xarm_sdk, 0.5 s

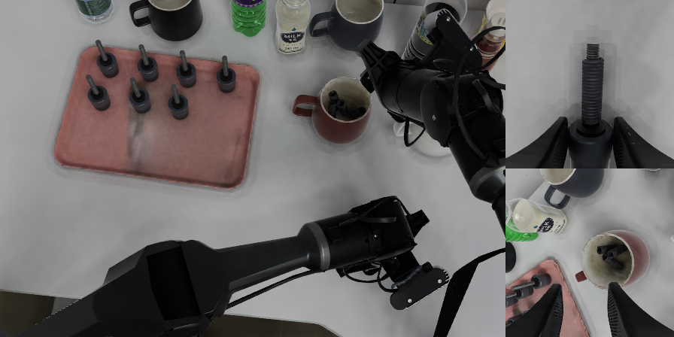R 426 -145 211, 52 24 -82, -44 -75 -50, 30. L 246 -192 23, 12 -17 -98, -60 78 -20, 32. Camera 21 -26 950, 34 4 -94, 12 -99 0
right.set_servo_cartesian([426.1, -145.3, 211.2, -148.7, -16.5, -40.1])
right.set_gripper_position(255)
left.set_servo_cartesian([246.3, -192.5, 22.7, -168.2, -0.4, -142.5])
left.set_gripper_position(270)

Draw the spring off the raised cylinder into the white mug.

right.set_servo_cartesian([426.0, -145.3, 211.1, -148.7, -16.5, -40.1])
right.set_gripper_position(246)
left.set_servo_cartesian([253.2, -176.8, 57.6, -158.5, 2.0, -135.9])
left.set_gripper_position(155)
